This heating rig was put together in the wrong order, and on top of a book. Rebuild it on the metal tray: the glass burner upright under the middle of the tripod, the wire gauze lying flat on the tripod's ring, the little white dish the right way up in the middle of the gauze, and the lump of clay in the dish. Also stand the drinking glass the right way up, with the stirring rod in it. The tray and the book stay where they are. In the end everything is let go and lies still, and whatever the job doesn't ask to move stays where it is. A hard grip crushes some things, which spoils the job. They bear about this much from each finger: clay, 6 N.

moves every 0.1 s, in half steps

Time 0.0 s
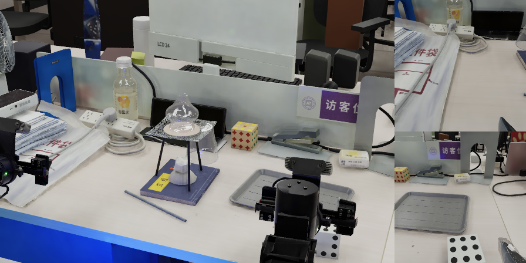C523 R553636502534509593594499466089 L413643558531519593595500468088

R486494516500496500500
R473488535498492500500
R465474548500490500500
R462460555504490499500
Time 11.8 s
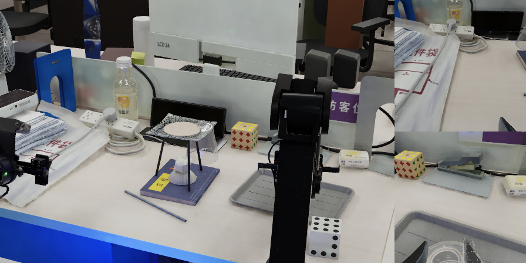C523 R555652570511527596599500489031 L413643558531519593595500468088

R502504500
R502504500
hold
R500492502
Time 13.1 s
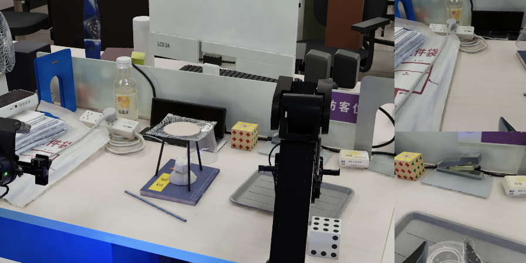C523 R556652570511525596599500488031 L413643558531519593595500468088

R500500500500500500526
R500500500500500500526
R500502500498500500516
R500506498
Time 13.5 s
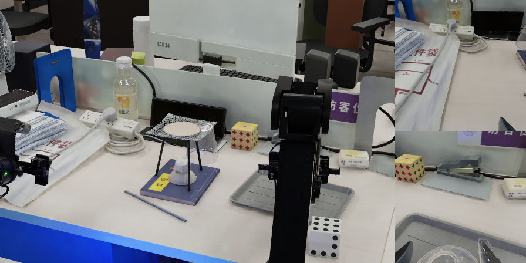C523 R556652570511523597599500488055 L413643558531519593595500468088

R500506498
R500504498
hold
R496492485
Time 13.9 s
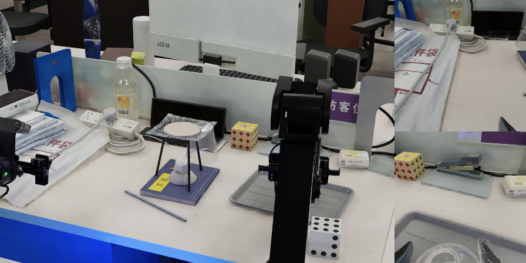C523 R556652569511525596599500488055 L413643558531519593595500468088

R492480471
R471470464502498500500
R450468465502496500500
R463480477
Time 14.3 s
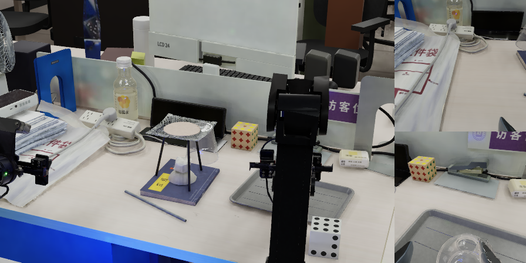C523 R549646563508523597600500492055 L413643558531519593595500468088

R459488488500498500500
R445492492500498500500
R426486494502496502500
R456490494
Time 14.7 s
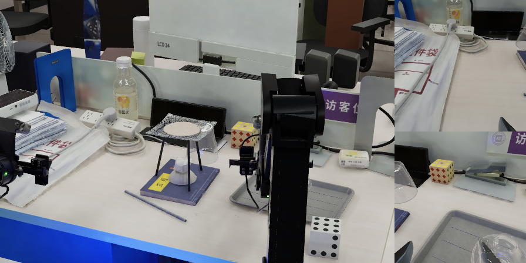C523 R537644562505522597600500495055 L413643558531519593595500468088

R458496496502498500500
R444498496502496500500
R426492498504492501500
R454492500
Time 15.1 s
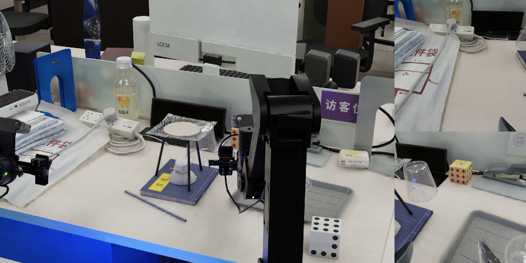C523 R526643562500522598600500500055 L413643558531519593595500468088

R456500500506496503500
R443506500508492503500
R425510500508488503500
R452506499506494501500
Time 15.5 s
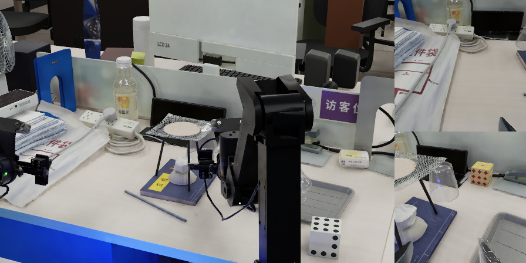C523 R514645562493519598600501507055 L413643558531519593595500468088

R459506502506494501500
R459510502506494501500
R453512502506490501500
R463506503506492501500
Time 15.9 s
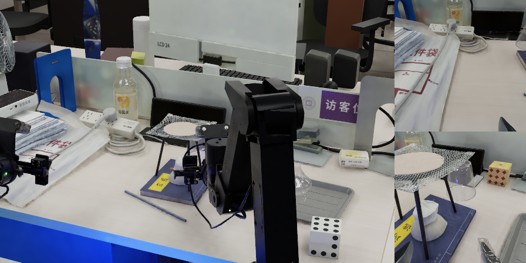C523 R506647562488517598599502512055 L413643558531519593595500468088

R471502502506494503500
R480500501506496503500
R484500502
R484500502504498501500
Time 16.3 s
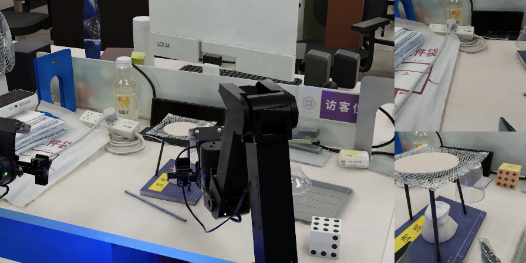C523 R502648562485514598599502515055 L413643558531519593595500468088

R484502502
R486504500502498500500
R488502500
R488502502504498501500
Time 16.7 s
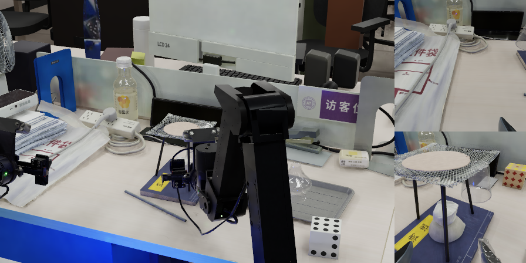C523 R499649562483514598599502517055 L413643558531519593595500468088

R490502503
hold
hold
hold
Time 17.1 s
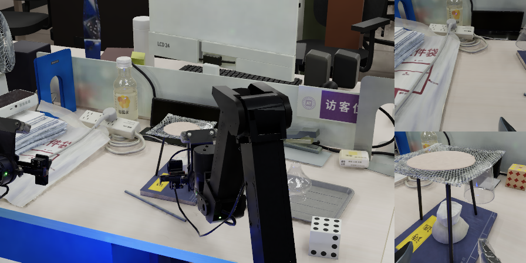C523 R498649562482513598598502518055 L413643558531519593595500468088

hold
hold
R498502514500500500479
R494504529500500500479
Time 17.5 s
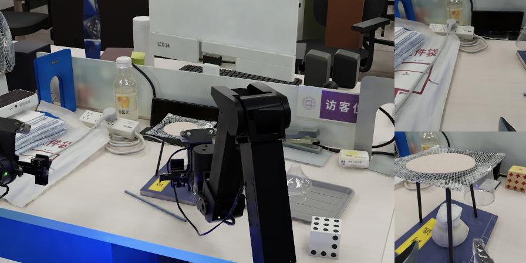C523 R498649564482511598598502517041 L413643558531519593595500468088

R492510541498500500488
R492514543
R493514539
R494512525
